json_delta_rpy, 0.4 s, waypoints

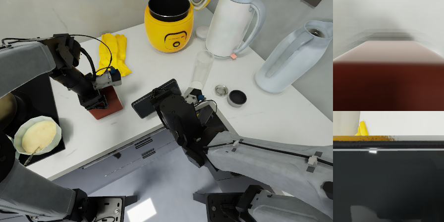R 323 11 111, 83 36 -42, -30 -34 -89, 73. L 349 222 71, 10 -21 -97, -90 -44 1, 60. Camera 53 0 549, 46 -2 -89, -2 -100 1

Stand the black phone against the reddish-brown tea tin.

{"right": {"position": {"x": 0.7, "y": 0.0, "z": 0.3}, "rotation": {"roll": 0.3, "pitch": 0.1, "yaw": -0.3}, "grip": 0.64}, "left": {"position": {"x": 0.0, "y": -2.0, "z": 0.0}, "rotation": {"roll": -0.4, "pitch": 0.1, "yaw": -0.5}, "grip": 1.00}}
